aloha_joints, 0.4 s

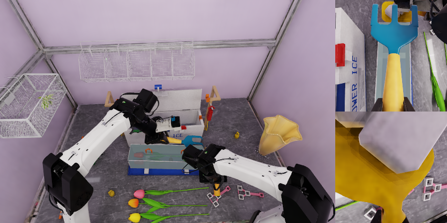R joints 44 88 58 -68 21 52, 202 -199 83, 15 -35 -92, -15 -93 33, 19. L joints -33 109 108 -68 29 56, 317 2 219, -1 -58 -81, -100 6 -3, 23. Camera -62 11 809, 67 -3 -74, -5 -100 -1
[-0.568, 1.895, 1.891, -1.194, 0.512, 0.977, 0.25, 0.762, 1.539, 1.017, -1.194, 0.374, 0.899, 0.21]

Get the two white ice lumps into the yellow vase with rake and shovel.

[-0.442, 1.843, 1.927, -1.431, 0.473, 1.120, 0.00, 0.645, 1.420, 1.089, -1.331, 0.423, 0.895, 0.00]
